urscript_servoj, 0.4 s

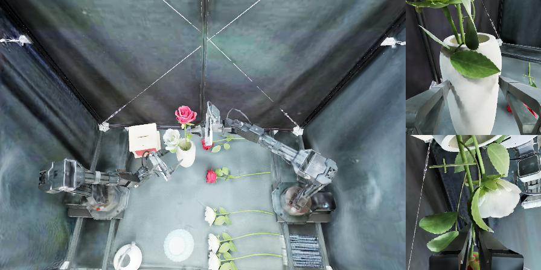R joints -38 8 4 94 36 -84, 237 63 352, 1 99 -13, -96 4 26, 1. L joints 16 -7 64 -25 -59 14, 177 115 211, 59 -81 -2, -81 -59 -1, 61. Camera -175 4 1149, 44 -1 -90, 2 -100 2
servoj([-0.6587, 0.1340, 0.0719, 1.6404, 0.6305, -1.4657]) # right
rq_move(249) # right
servoj([0.2768, -0.1182, 1.1145, -0.4436, -1.0339, 0.2522]) # left
rq_move(0) # left

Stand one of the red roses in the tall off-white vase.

servoj([-0.6424, 0.1475, 0.1259, 1.7349, 0.6312, -1.5898]) # right
rq_move(255) # right
